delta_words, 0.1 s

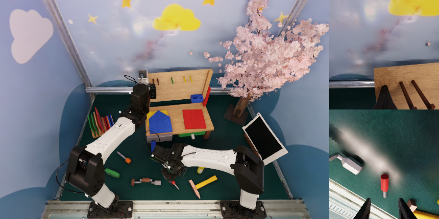R 44 824 259, -5 100 -1, 76 4 65, 42. L -82 527 608, 2 5 100, 100 -1 -2, 0. Camera 897, 1 77 63, 100 -1 0

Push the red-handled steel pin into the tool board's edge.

R right 1 down 15 near 1 tipaway 1 cw 1 tipright 1 open 1
